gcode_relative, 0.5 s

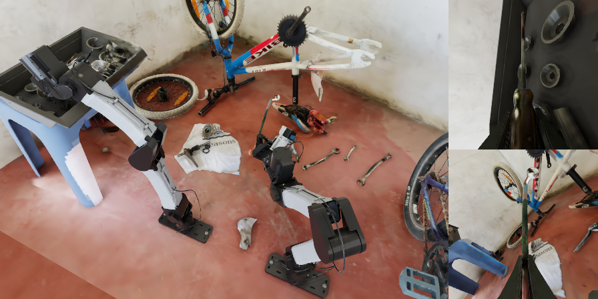R 300 52 257, 77 63 3, 48 -56 -68, 9. L 14 626 487, 36 85 -40, 15 -47 -87, 33. Camera -431 -162 983, 62 30 -72, 43 -90 -1

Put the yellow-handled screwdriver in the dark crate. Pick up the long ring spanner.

T1 G91 G1 X0.9 Y-0.3 Z-0.6 A0.0 B0.0 C-0.4 S0.0
T2 G91 G1 X-0.7 Y-0.4 Z-1.0 A0.0 B0.0 C0.0 S0.0
